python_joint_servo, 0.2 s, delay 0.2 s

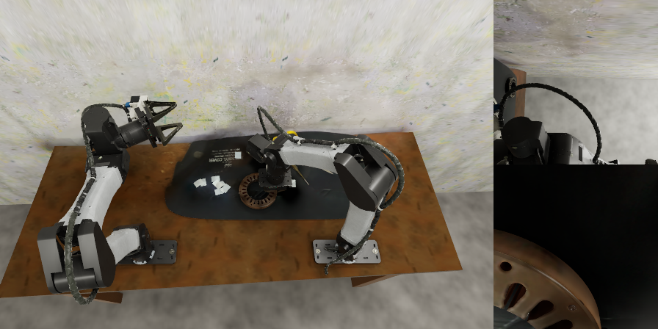R joints 47 103 63 -52 0 45, 204 -95 23, -2 -2 -100, 3 -100 2, 28. L joints 7 61 35 24 67 -91, 294 190 293, 50 -87 -1, 3 1 100, 79. Camera -195 11 894, 49 -2 -87, -1 -100 2
right.servo_j([0.816, 1.794, 1.094, -0.905, 0.002, 0.788])
right.gripper.move(0.028)
left.servo_j([0.121, 1.060, 0.612, 0.424, 1.170, -1.580])
left.gripper.move(0.079)

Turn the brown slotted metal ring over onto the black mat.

right.servo_j([0.821, 1.802, 1.098, -0.860, -0.006, 0.818])
right.gripper.move(0.057)
left.servo_j([0.121, 1.060, 0.612, 0.427, 1.169, -1.583])
left.gripper.move(0.080)
